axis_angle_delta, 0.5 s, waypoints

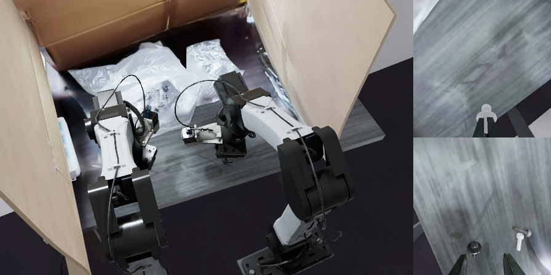R 293 -119 65, 21 20 -96, 93 -34 13, 36. L 311 78 84, 3 -19 -98, -71 -69 11, 5. Camera -188 130 1048, 46 -20 -86, -41 -91 0

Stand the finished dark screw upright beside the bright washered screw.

right position: 0.0 -1.0 -1.7; rotation: -0.81 0.58 -0.07 13.9; gripper: 3.6
left position: -1.0 1.3 -2.5; rotation: 0.99 -0.11 0.13 10.2; gripper: 0.0
